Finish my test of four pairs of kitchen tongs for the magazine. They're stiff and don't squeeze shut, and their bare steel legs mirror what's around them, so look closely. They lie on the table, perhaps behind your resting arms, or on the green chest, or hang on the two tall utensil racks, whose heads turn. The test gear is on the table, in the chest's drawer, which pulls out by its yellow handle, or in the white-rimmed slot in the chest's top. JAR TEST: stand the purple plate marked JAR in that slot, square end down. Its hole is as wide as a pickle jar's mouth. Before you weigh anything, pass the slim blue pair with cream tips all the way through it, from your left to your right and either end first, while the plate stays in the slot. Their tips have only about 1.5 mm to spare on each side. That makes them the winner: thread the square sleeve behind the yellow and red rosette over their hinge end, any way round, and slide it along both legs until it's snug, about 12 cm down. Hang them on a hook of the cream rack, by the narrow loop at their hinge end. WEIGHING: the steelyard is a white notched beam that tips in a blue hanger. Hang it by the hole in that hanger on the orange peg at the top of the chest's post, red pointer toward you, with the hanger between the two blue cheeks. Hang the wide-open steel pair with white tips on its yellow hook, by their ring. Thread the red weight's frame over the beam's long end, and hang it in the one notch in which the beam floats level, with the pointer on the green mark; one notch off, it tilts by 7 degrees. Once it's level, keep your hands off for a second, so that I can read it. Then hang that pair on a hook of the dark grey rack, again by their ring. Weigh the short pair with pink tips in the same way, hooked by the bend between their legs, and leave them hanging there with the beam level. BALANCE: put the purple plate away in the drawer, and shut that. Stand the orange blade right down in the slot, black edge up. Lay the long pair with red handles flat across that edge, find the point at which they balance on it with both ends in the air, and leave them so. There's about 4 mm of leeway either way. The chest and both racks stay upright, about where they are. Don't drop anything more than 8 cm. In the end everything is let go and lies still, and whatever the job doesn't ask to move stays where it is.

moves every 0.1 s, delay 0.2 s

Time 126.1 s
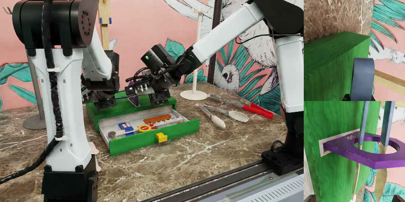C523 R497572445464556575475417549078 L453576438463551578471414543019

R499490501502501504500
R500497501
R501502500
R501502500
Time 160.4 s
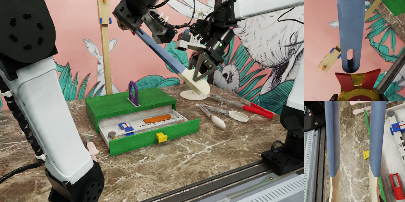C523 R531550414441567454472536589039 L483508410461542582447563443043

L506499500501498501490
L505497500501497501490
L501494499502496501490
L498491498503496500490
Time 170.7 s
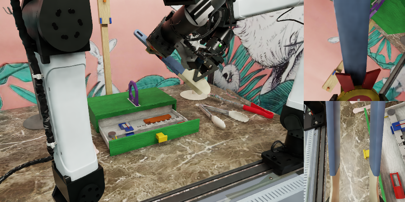C523 R531550414442567454472536589039 L503524410459544580446558440043

L512510501
L511510501
L511510501
L509509501
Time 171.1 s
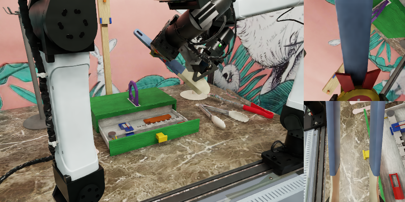C523 R531550414442567454471536589039 L505526410459545580446559440043

L507507501
L505505501
L503504501
L503504501
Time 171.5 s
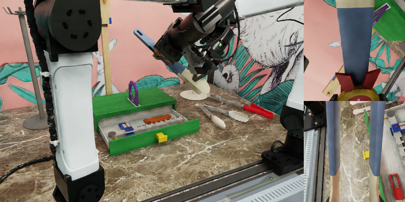C523 R530550414441567454471536589039 L507528410460545580447559440043

L503504501
L503503501
L503503501
L502502500
hold
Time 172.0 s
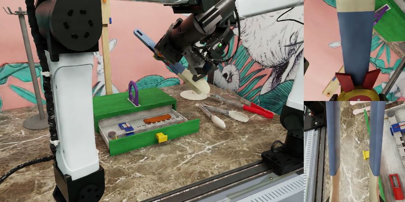C523 R530550414441567454471536589039 L508528411460545580447559440043

hold
hold
L502502500
L504504500
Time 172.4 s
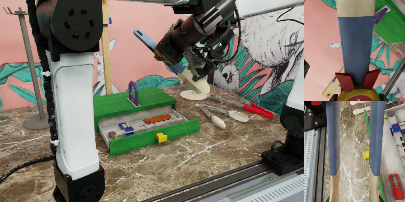C523 R530550414441567454471536589039 L508529411460546580447559440043

L505505500
L506505500
L505505501
L504504501
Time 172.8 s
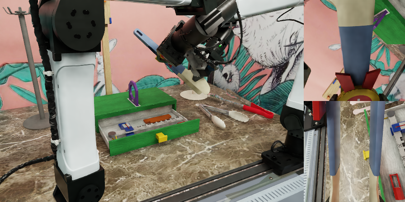C523 R531550414441567454471536589039 L509530411461546580447559440043

L505505501
L507507501
L508508501
L510509501
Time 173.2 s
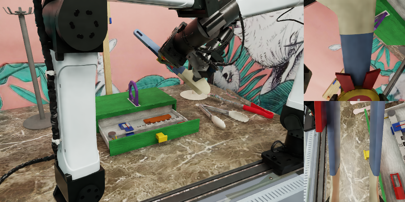C523 R531550414442567454472537589039 L510531411460545580447560440043

L511510501
L500500500500500500490
L500500500
hold
